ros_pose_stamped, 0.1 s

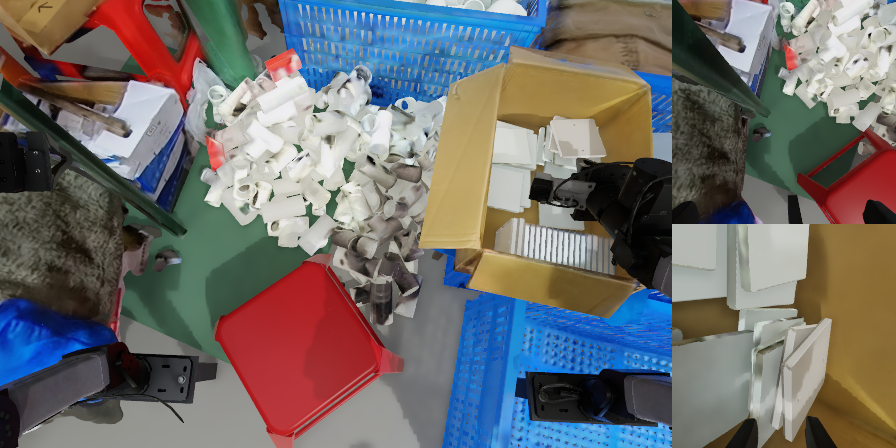R 392 -386 89, 81 1 -59, 59 1 81, 28. L 277 447 311, 50 0 -87, 2 -100 1, 92. Camera 46 27 794, 31 3 -95, 4 -100 -2
right_pose: {position: {x: 0.3916, y: -0.3864, z: 0.0885}, orientation: {x: 0.626, y: 0.635, z: 0.322, w: 0.319}}
right_gripper: {position: 0.0284}
left_pose: {position: {x: 0.2766, y: 0.4474, z: 0.3108}, orientation: {x: 0.966, y: 0.009, z: 0.259, w: 0.002}}
left_gripper: {position: 0.0920}

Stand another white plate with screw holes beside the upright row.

right_pose: {position: {x: 0.4067, y: -0.3793, z: 0.0881}, orientation: {x: 0.609, y: 0.632, z: 0.353, w: 0.324}}
right_gripper: {position: 0.0295}
left_pose: {position: {x: 0.2766, y: 0.4473, z: 0.3110}, orientation: {x: 0.966, y: 0.009, z: 0.259, w: 0.002}}
